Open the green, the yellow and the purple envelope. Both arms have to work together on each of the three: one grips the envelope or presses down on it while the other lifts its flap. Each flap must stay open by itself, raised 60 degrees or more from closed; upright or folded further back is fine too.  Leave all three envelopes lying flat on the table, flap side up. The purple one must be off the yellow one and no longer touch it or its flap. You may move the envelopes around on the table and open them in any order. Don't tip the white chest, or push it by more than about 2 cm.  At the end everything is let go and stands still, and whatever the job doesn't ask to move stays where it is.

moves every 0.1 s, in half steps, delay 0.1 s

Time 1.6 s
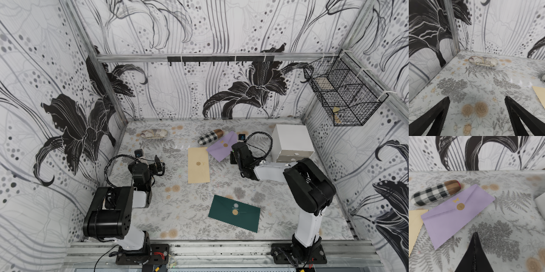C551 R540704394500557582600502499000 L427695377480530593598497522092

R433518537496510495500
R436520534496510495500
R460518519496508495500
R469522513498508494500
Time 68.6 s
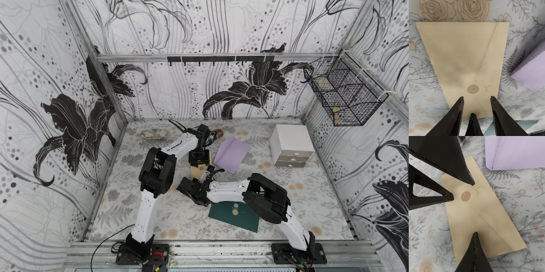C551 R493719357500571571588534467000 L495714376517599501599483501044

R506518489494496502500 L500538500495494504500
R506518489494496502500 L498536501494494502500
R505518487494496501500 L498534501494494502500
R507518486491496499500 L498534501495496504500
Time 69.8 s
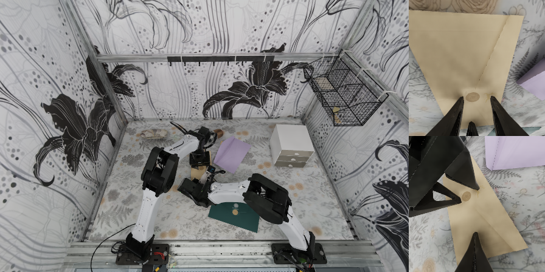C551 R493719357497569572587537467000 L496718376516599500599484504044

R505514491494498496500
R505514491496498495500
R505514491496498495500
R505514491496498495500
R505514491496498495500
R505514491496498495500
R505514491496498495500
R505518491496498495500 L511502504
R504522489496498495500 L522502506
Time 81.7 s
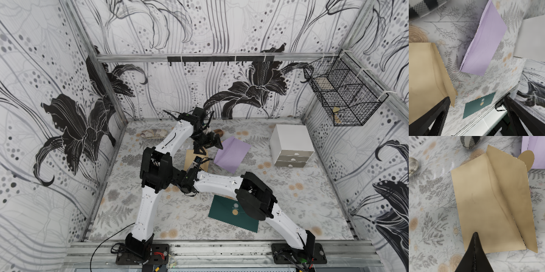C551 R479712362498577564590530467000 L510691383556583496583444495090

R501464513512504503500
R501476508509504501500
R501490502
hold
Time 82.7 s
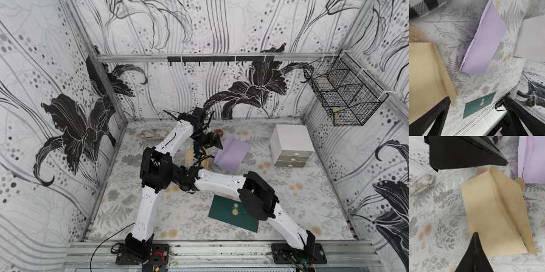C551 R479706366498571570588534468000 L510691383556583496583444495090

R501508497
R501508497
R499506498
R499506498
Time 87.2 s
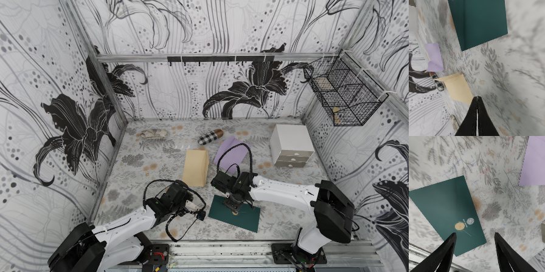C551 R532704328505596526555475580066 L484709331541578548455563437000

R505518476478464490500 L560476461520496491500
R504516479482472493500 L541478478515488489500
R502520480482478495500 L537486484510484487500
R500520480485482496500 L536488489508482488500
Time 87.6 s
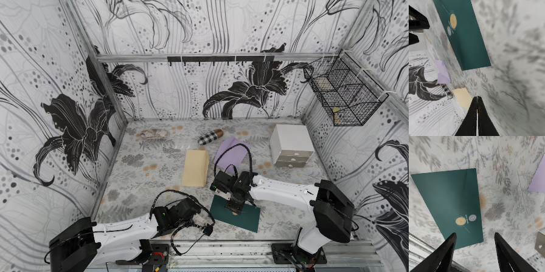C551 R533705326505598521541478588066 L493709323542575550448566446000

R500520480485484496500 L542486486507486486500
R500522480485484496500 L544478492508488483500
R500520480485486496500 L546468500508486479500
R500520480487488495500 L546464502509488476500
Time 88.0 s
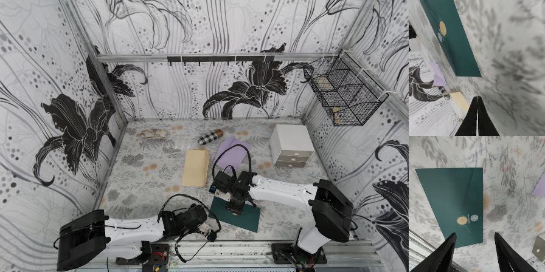C551 R533706326505598519535480591066 L495713318538577551446563445000

R501518482488492497500 L539464505508490477500
R498520481488494498500 L535466507508490479500
R498522479488494498500 L537468506507492480500
R495524478490496498500 L540472502507494482500
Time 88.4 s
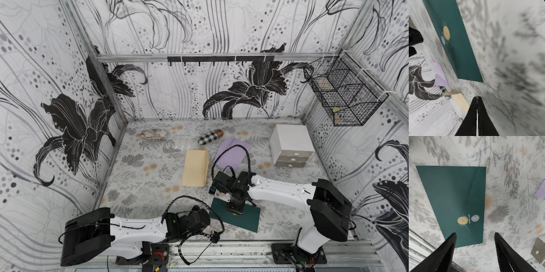C551 R533706325506598518533481592066 L498714317538576553448565444000

R494528476490496498500 L542470502507494480500
R493528475490496498500 L540470502507494480500
R496524476490496498500 L537466506507494480500
R498522479491498499500 L532464508505494481500
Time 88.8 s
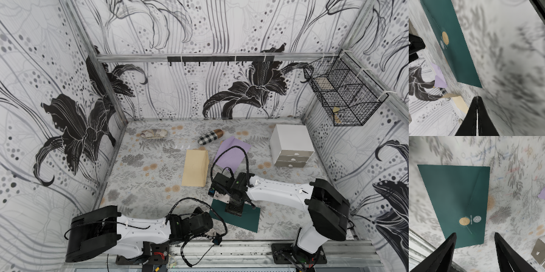C551 R532707324506598517532481593066 L499715316538576553448565444000

R501522482491498499500 L530464509505494481500
R501522482491498499500 L527466508505494482500
R501520482490498498500 L525468509505494482500
R500516485493498499500 L523470508504496485500
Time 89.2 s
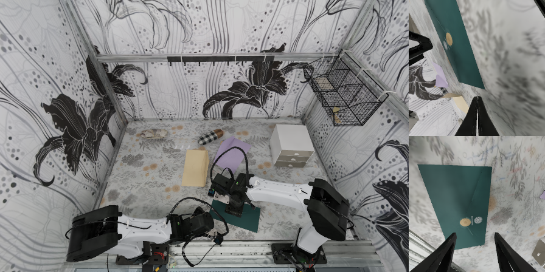C551 R532709324507598517532482593066 L501714316539574554451567444000

R500510489 L515478504503498488500
R499504494 L510486502503500492500
L504492500
hold
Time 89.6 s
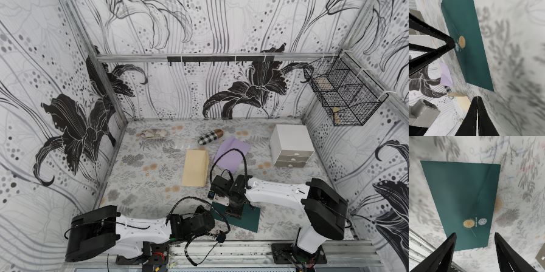C551 R532710322507599514531484594066 L503710317543571556455571445000

hold
L497504499
L497504499
L497504499
L497504497
L497504497
L496504500
L496504500
L496504500
R510512502 L512516497
R517524504 L524526496
R519526503 L529526496
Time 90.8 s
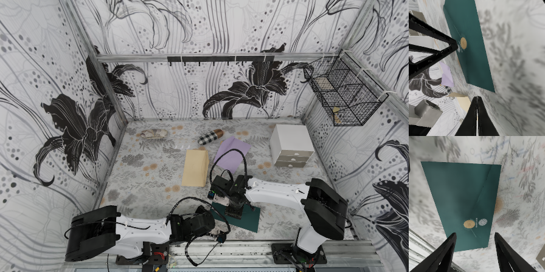C551 R532711322506599514531485594066 L504711317543571556455571445000

R511524506 L524522500
R502520510 L522512506501496493500
R500516511 L519506505501496491500
R499516509 L512512502499496494500
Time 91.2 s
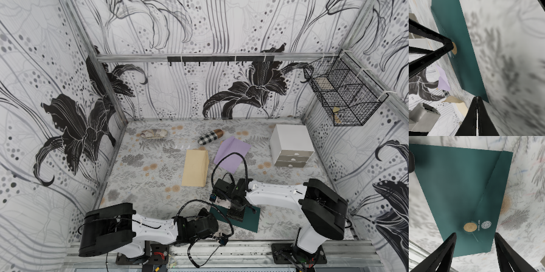C551 R534715321507599514531485594066 L506716316542572556453570446000

R503516507 L506514499
R505518507 L502522499
R507518506 L499520498
R505518507 L498518496
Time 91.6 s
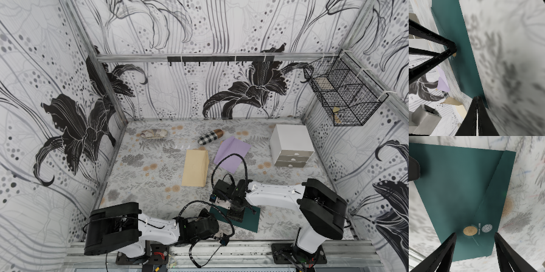C551 R534717321506599514531484594066 L507718316543571556455570445000

R505518507 L498516494
R505516507 L495518493
R507512506 L494516496
R507510506 L494516496
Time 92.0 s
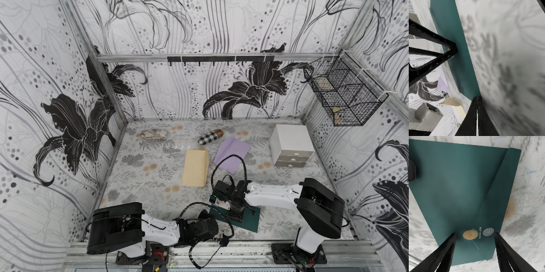C551 R533718321506599514531484594066 L507718316544570557456572446000

R507510506 L494516496
R507510506 L494516496
R507510506 L494516496
R506510504 L494516496498500505500
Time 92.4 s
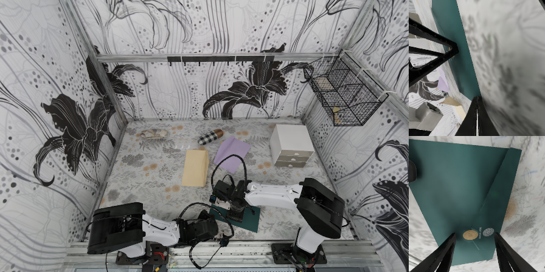C551 R533719321506599514531485594066 L507718316544569557457572446000

R506508504 L494516496496500506500
R506508504 L491516495496500506500
R506508504 L491514495496500506500
R506508504 L489514496497502508500
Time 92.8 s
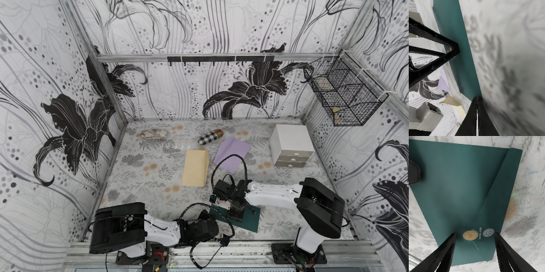C551 R533719321505599513530486594066 L508719316544568558458573446000

R506508504 L489514496497502508500
R506508504 L489514496497502508500
R506508504 L489514496497502508500
R506508504 L489514496497502508500
R506508504 L491512495496502506500
R506508504 L491512495496502506500
R506508504 L491512495496502506500
R506508504 L491512495496502506500
R506508504 L493512494496502506500
R506508504 L493512494496502506500
R506508504 L493510494496502506500
R506508504 L493510494496502506500
R506508504 L493512494496502506500
R506508504 L492512492496502506500
R511500519 L492516492496502506500
R517494534 L491522493496502506500
R519494544 L491522493496502506500
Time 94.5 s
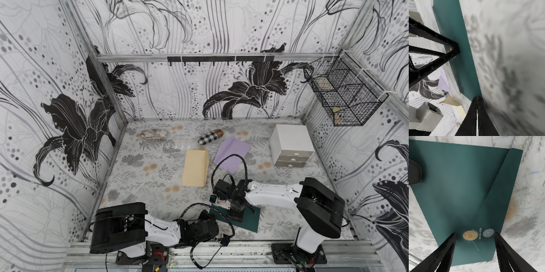C551 R534719322504599512530487594066 L508719316544568559459573446000

R518494547504500494500 L488522492496502506500
R513494540504498494500 L487522490495502509500
R511492535504498494500 L487522490495504509500
R509488527505498496500 L485522491495504509500
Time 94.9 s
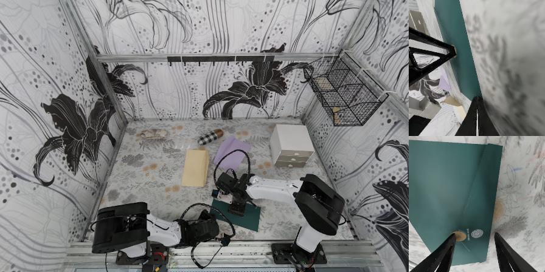C551 R536719327504599511531488594066 L508719317545567559460574447000

R508484518505498496500 L484522489493504509500
R508478518505500496500 L484522489493504509500
R506472519507500495500 L484522487493504509500
R504470520507502495500 L484522487493504509500
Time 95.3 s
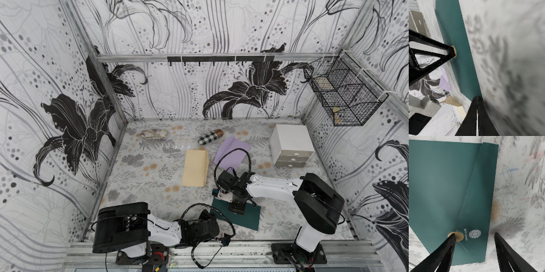C551 R536719328504599511530489595066 L509719317545567560460575447000

R505466517507500495500 L484522489493504509500
R505464517507500497500 L484522489493504509500
R505462517507500497500 L484522489493504509500
R505460517507502497500 L484522489493504509500
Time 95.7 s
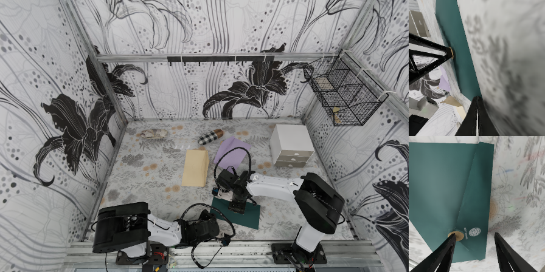C551 R536717329505599510530489595066 L509719317545567560460575447000

R505462517507502497500 L484522489493504509500
R505466517507502497500 L484522487493504509500
R504468515508502499500 L484522487493504509500
R504470515508502499500 L484522487493504509500
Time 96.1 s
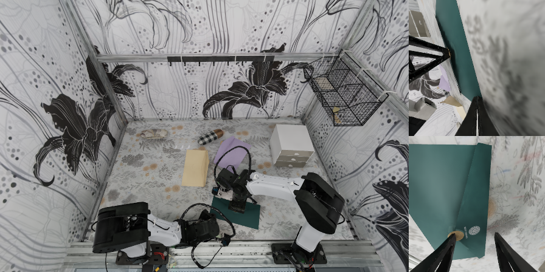C551 R536716329505599510530489595066 L509719317545567560460575447000

R504470515508502499500 L484522489493504509500
R504472515508500499500 L484522489493504509500
R504478514508500499500 L484522489493504509500
R501488508 L484522487493504509500
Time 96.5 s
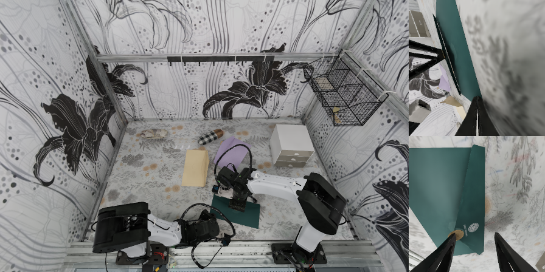C551 R536714330506599511531487594066 L509719317545567560460575447000

R501498506 L484522487493504509500
L484522489493504509500
L483522490493504509500
L483522490493504509500
L484522487493504509500
L484522487493504509500
R488498483504492498500 L484522487493504509500
R480494463507484497500 L482522488493504509500
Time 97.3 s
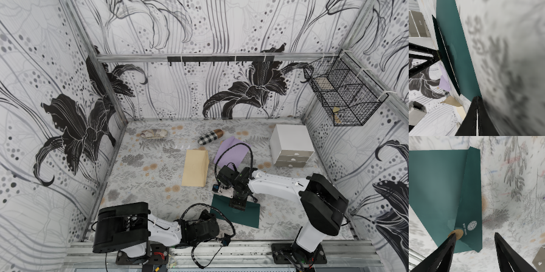C551 R537712331506599513530486594066 L509719317545566560460575447000

R482496469517486495525 L482522488493504509500
R486498473521490498525 L483522490493504509500
R496512485524498496513 L484522487493504509500
R499522492527502497500 L484522487494504511500
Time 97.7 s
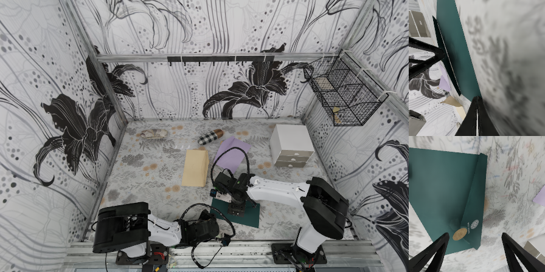C551 R536711329510596525522473594090 L509719317545566559460575447000

R499520507526502500500 L484522487494504511500
R500516520524502500500 L483522490494502511500
R501504537517502504500 L483522490493502509500
R502498545509502505500 L483522490494502511500
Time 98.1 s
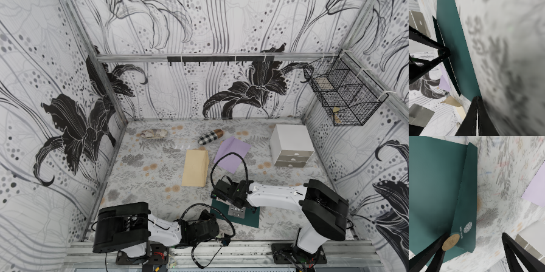C551 R537713333514590541520457588090 L509719317545566559460575447000

R508494549 L483522490494502511500
R507486551 L483522490494502511500
R498484551495494504500 L483522490493502509500
R492484551498492505500 L483522490493502509500
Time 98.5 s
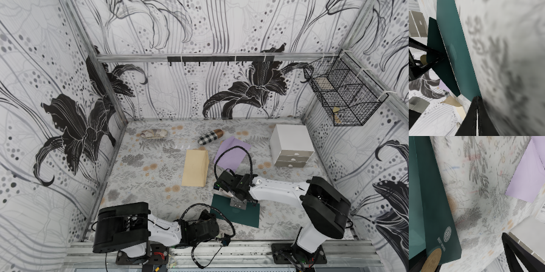C551 R541710343516588545523452585090 L509719317545566559460575447000

R490490533499490503500 L483522490494502511500
R488494514501490502500 L483522490494502511500
R482484499501492502500 L483522490494502511500
R481470495503494503500 L483522490493502509500
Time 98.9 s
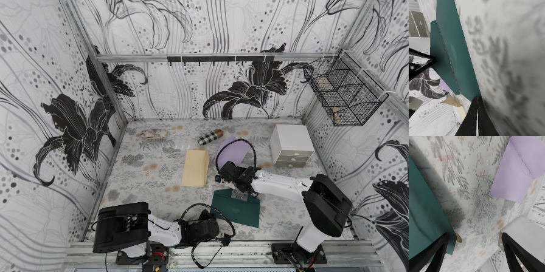C551 R542706350517586548521449583090 L509719317545566559460575447000

R479450487506494504500 L496500502493502509500
R480436478506494504500 L508478514493502509500
R479432466502494506500 L516462522493504509500
R479434461499496507500 L523446529498504505500
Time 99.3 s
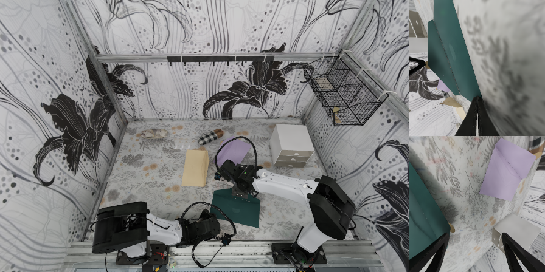C551 R542699351518582554519443580090 L509719317543570557457571444000

R485460465493498505500 L521440528
R489484470491500504500 L523434527510500493500
R492502475489500505500 L529430527512498488500
R490506476490498507500 L535424531514498483500
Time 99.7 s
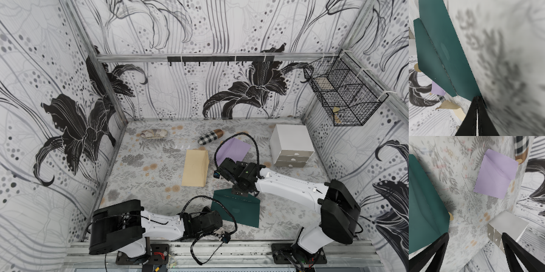C551 R541691349518581556519441579090 L507718317537578551449562441000

R484506478492498508500 L541418535517496478500
R483506481493498509500 L545412535518496475500
R484506483493498509500 L548408536519496472500
R487504486492498508500 L551412537520496472500
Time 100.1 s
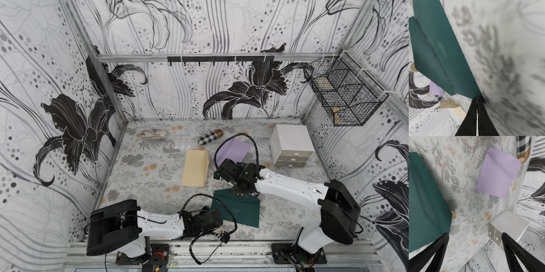C551 R541692348518582555519442580090 L506717317535580549446559440000

R492502491494498507500 L548420536520496472500
R493500494 L545424535519496474500
R497500497 L547424534520494472500
L548424536520494472500
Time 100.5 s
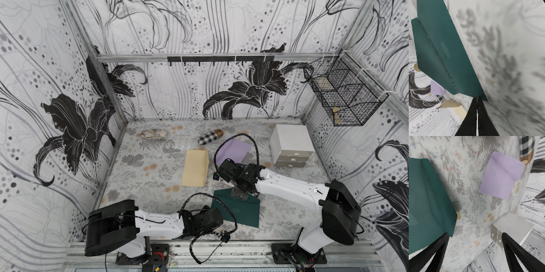C551 R539692346515584552520445581090 L506716317534580548446559440000

L548424536520494472500
L545428533519496474500
L533446527517496478500
L521470517512496486500
